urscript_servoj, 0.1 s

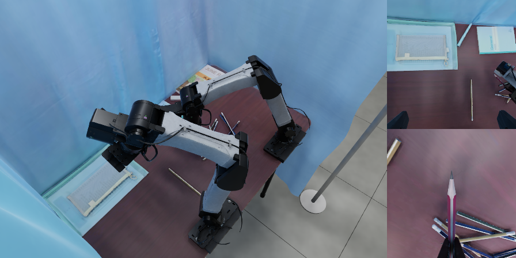R joints 51 117 96 -71 0 8, 241 65 91, -2 -3 -100, 68 -73 1, 6. L joints 35 80 106 -93 23 28, 250 322 336, 51 -12 -85, 0 -99 14, 95. Camera -185 528 1005, 41 -44 -80, -75 -66 -1
servoj([0.8917, 2.0369, 1.6744, -1.2468, 0.0056, 0.1344]) # right
rq_move(239) # right
servoj([0.6077, 1.4026, 1.8454, -1.6293, 0.4017, 0.4891]) # left
rq_move(0) # left

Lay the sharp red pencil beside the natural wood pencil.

servoj([1.0590, 2.1573, 1.8155, -1.2368, -0.0227, 0.8407]) # right
rq_move(255) # right
